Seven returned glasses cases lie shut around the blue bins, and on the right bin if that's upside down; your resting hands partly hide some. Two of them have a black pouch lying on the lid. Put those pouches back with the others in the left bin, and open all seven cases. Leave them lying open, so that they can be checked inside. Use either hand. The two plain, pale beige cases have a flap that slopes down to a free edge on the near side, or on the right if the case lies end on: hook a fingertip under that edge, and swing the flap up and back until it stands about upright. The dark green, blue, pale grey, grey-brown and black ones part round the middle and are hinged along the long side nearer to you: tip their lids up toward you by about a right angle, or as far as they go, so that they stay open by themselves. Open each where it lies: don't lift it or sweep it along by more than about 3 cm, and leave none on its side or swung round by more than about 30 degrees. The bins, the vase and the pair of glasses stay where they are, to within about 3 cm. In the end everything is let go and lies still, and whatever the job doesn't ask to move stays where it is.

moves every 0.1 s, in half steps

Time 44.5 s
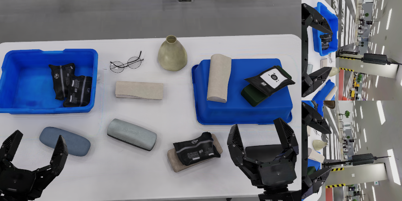C563 R556648317483483597598508519104e560642174 L431658313516506599598491485104e438640167

R500500500507508456500 L500500500508502543500
R500500500516516413500 L500500500514506587500
R504500501519518402500e548496505 L504504498513508598500e409482496
R506500502517518401500e560490499 L503502500516508598500e396474497
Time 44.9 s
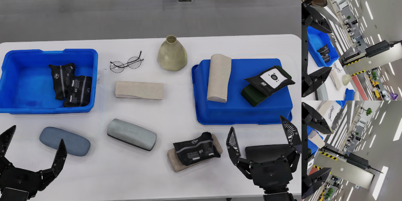C563 R556648317483483597585448506104e564642174 L430657313515506599585551484104e428638167

R498498499517514399500 L510504497516510598500
R503498500517516401500 L507506497514508597500
R519500494495510442500e536474477 L490502493493504557500e455472490
R530502489472504484500e550462465 L477496488473500517500e460466483
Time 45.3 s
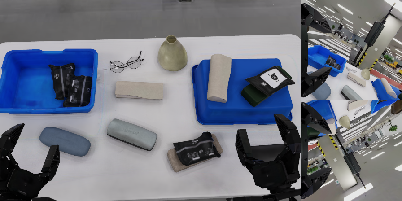C563 R559650317483492598546411501104e571638171 L429659312515515598547586480104e417633166

R523504485463500493500 L476488485466498505500
R529502487463502493500 L471486486466496505500
R531498488465502494500e549468486 L469486488468496507500
R531498488466504493500e562470496 L469486488468498507500
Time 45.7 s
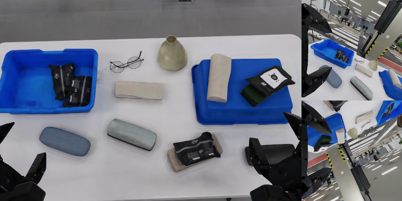C563 R565652315485521597542413525104e578632168 L423659309512542590544579458104e413630165

R525500489464502491500 L471486489468498507500e462500525
R525498489463502493500 L470484491470496508500
R530494492466502493500 L471484492470496508500
R529492494467502494500 L471484492468498507500
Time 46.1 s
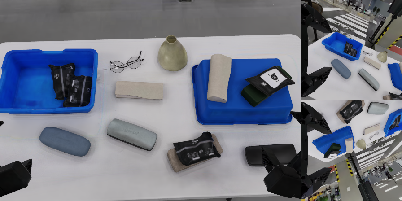C563 R571654311488549586539422550104e586632172 L416659305507564576542567439104e403630173

R531494495466502493500 L471482492468498507500
R531492495466502493500 L470482493470498508500
R530492497467502494500 L475486494471498506500
R528494496467502494500 L470490493468496507500e438478586
